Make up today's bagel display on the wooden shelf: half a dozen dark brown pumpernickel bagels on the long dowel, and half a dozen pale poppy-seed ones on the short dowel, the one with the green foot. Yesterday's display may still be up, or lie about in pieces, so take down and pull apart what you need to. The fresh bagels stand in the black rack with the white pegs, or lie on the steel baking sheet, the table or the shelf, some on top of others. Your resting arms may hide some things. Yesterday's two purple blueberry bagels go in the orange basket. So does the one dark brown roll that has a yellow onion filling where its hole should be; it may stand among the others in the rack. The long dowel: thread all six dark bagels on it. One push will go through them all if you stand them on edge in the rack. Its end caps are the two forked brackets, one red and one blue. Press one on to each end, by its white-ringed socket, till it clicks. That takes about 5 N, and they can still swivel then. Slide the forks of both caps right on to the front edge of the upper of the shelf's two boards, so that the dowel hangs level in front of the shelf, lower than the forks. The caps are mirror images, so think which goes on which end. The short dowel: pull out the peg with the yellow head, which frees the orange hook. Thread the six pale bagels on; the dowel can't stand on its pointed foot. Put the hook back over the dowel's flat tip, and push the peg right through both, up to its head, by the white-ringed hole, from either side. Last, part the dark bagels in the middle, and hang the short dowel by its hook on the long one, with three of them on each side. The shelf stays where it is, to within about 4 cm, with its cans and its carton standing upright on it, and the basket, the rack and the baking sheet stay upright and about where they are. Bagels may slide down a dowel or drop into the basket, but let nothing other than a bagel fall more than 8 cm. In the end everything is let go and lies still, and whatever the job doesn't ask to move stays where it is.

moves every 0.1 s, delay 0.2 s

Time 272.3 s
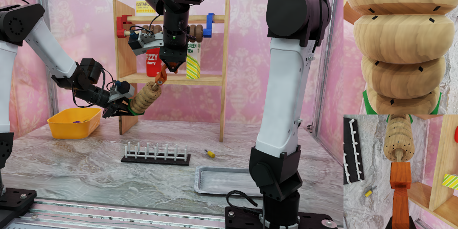C514 R500516453494575566510434575013 L469555491585543529491566426020

hold
hold
hold
R500500501500500501490
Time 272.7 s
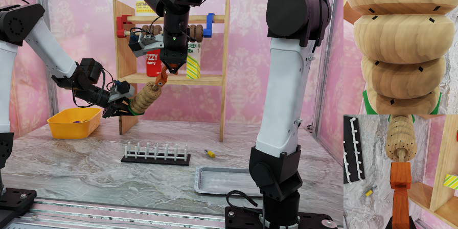C514 R500516454494575566510434575013 L469555491585543529491566426020

R500501502
R499502503
R499502503501499501490
R497502503
R496503504
R495503505
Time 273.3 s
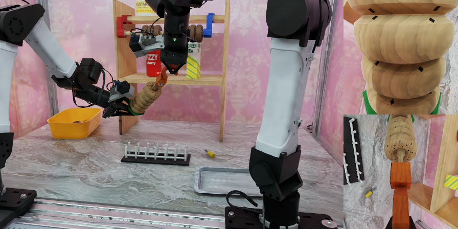C514 R500517454494575566510434575013 L469555491585543529491566426020

R494505506
R494506507
R492507508
R491509509
